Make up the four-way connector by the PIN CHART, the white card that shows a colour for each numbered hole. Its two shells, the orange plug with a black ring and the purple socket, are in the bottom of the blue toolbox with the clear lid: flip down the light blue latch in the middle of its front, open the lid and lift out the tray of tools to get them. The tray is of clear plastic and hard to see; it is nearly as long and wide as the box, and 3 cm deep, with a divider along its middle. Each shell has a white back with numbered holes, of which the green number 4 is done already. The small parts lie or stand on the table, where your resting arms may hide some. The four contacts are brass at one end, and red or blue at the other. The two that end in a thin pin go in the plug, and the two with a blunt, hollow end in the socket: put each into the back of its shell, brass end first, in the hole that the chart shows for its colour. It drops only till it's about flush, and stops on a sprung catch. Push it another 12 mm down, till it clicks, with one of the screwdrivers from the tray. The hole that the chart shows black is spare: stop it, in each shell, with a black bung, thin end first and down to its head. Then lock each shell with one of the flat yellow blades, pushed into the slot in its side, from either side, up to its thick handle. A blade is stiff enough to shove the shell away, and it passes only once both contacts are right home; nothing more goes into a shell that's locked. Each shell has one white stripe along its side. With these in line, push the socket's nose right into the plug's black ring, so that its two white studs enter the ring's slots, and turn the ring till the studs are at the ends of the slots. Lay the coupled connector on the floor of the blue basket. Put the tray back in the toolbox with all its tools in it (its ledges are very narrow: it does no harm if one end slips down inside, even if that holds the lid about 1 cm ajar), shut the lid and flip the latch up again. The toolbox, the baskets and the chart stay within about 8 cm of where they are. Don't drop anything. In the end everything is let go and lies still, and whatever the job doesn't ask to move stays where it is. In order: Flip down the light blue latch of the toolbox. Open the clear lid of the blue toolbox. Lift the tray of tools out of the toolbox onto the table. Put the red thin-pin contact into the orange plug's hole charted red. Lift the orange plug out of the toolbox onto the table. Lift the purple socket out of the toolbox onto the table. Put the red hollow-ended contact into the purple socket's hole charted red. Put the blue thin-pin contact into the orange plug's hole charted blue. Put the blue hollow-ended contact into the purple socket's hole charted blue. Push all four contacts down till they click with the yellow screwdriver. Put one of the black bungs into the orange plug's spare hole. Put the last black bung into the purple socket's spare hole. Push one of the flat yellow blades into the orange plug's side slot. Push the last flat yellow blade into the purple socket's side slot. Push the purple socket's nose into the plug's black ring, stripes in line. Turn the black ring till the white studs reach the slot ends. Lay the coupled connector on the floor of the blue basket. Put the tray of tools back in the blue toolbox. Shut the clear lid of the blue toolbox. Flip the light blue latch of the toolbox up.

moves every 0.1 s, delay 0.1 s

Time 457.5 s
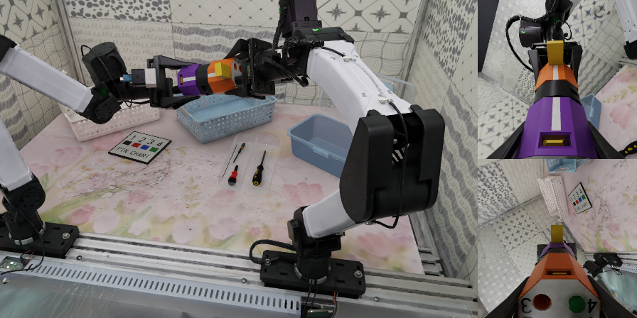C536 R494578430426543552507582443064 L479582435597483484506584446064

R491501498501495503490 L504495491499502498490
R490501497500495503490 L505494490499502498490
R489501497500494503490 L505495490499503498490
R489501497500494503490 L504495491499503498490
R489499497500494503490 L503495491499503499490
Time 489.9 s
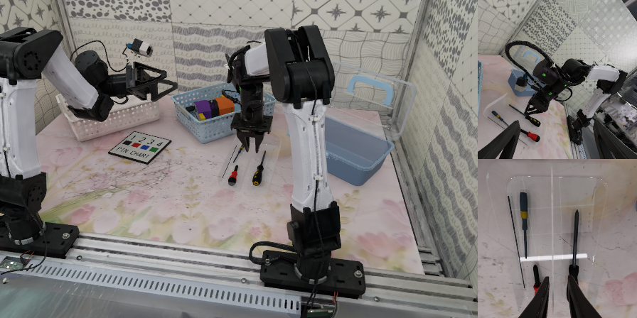C536 R510644461503600508598498480023 L458597471599488494487433427085

R497508501500502500500
R495514502
R493517502
R494520503
R495522503
R497524502499502500500
R498521501
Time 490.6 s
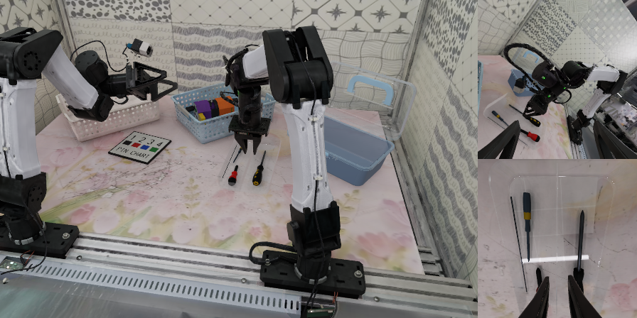C536 R508646461503599510598499479023 L458597471599488494487433427085

R498520501
R498520502
R498522501
R498523500
R498520500
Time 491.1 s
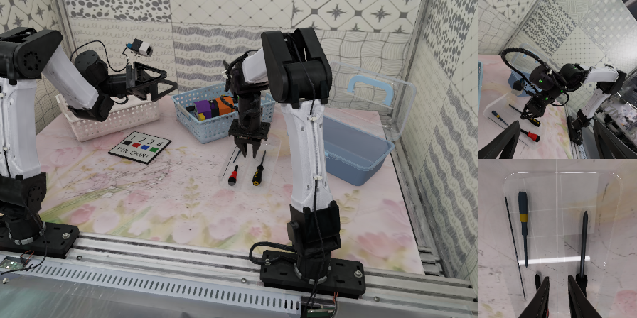C536 R508650461503599510598499478023 L458597471599488494487433427085

R498516500
R499514500
R499513500
R499513499
R499513499
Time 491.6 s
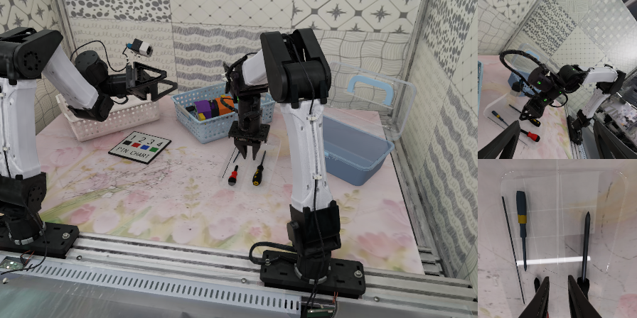C536 R508651462503599511598500478023 L458597471599488494487433427085

R499512499
R499507499499500499477
R499503500500500500477
R500500501500500500492
hold
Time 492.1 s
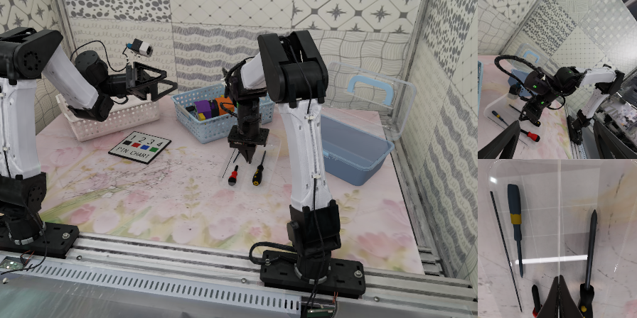C536 R508654461503600509597499478002 L458597471599488494487433427085

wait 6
R500493501
R500486501
R500474501
R500461501
R500452501
R500445499
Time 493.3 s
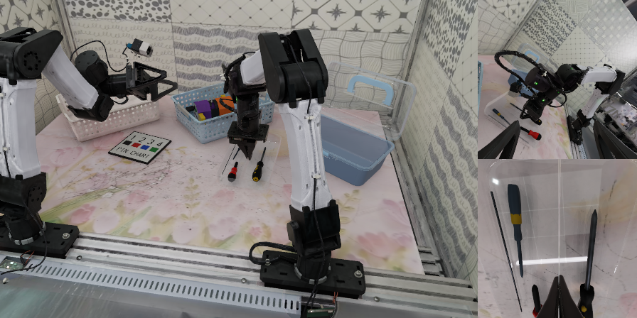C536 R507649462504600507597498478002 L458597471599488494487433427085

R502444496502498500499
R504443492502495501499
R508443488502489500499
R511443485502485500499
R521446487502480501499
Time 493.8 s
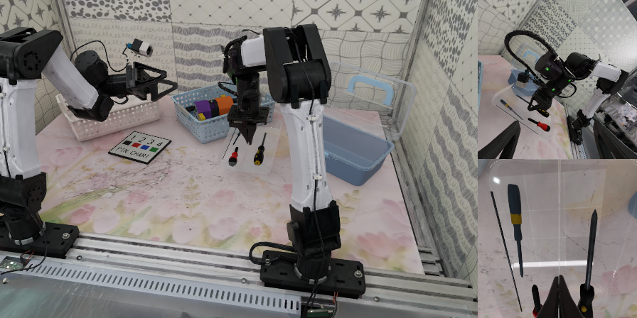C536 R508637461504600507598497482002 L458597471599488494487433427085

R529448489502476501499
R540456494502473501499
R543462497501471502499
R528470497501476503499
R527474497502475503499
